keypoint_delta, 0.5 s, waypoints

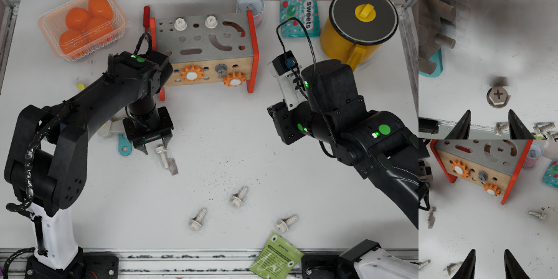R 142 648 291, -34 77 54, 86 2 51, 32. L -123 826 270, 8 94 -32, 94 4 35, 42. Camera 876, 1 94 33, 100 -1 0

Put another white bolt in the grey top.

R500500500504500502496500498 L506524504508500512499504509
